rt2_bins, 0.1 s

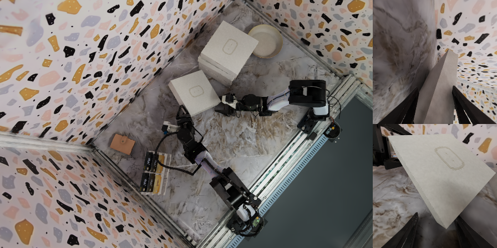R 416 -45 19, 81 48 -34, 50 -86 -2, 66. L 526 101 83, 69 -64 -33, 35 -9 93, 62. Camera 367 282 1164, 10 -13 -99, -79 -62 0

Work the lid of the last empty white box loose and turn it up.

0 128 128 128 128 128 128 77 128 127 129 123 131 128 87
